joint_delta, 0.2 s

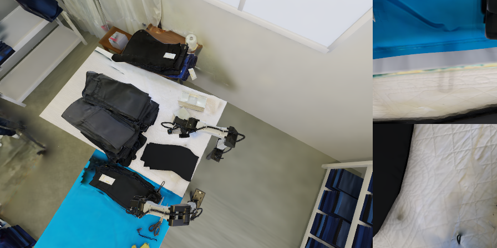R joints 8 85 78 -66 -8 -27, 315 -166 182, 26 17 -95, 57 -82 2, 41. L joints 21 102 71 -70 23 -60, 280 264 83, -2 -43 -90, 99 -12 4, 11. Camera 148 72 1364, 13 -26 -96, -89 -45 0

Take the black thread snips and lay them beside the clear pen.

R495517500484511513501 L614566566491435579489
